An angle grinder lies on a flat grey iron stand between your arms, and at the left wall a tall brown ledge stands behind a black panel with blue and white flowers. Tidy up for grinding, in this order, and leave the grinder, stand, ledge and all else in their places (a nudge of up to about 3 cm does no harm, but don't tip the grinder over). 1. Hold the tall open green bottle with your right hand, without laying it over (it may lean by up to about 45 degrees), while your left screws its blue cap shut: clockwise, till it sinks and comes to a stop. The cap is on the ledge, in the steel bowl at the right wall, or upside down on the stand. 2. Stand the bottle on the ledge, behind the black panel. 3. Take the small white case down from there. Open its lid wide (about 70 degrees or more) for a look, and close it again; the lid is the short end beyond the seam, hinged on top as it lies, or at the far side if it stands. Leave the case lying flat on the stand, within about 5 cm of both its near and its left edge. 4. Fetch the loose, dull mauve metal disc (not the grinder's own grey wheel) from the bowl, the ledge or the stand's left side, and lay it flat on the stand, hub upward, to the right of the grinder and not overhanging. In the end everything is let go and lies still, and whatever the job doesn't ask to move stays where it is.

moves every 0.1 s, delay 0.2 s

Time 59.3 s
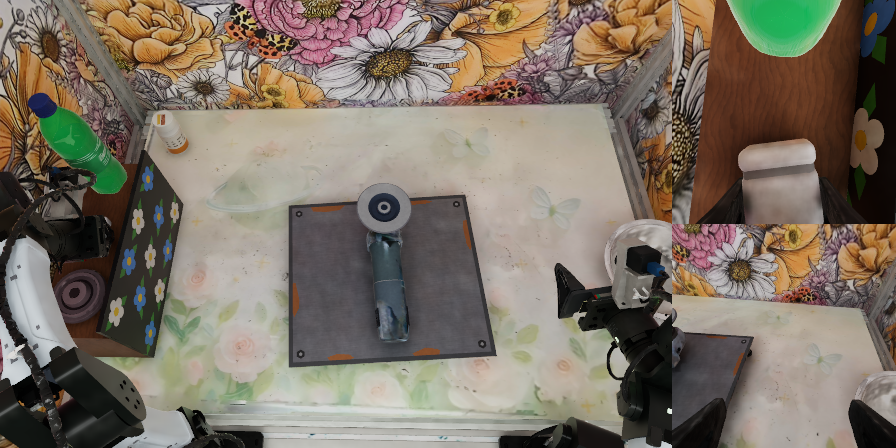C563 R589673319487532594599500513093 L387679339496588547600500507048

L541482477
L544488479
L528493484
L524496486500496501490
L524498487500496502490
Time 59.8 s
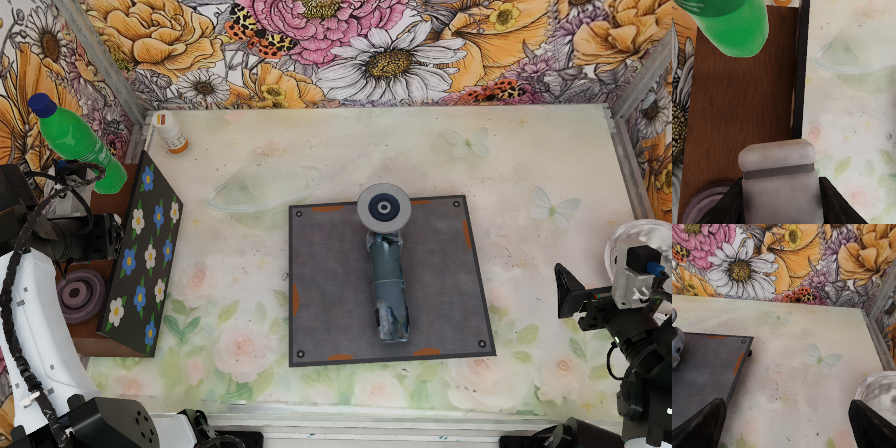C563 R589673319487532594599500513093 L400669332499588548600499503048

L532499484500496502490
L535499484502497503490
L532503484502495503490
L529508485502494502490
L526511489502494503490
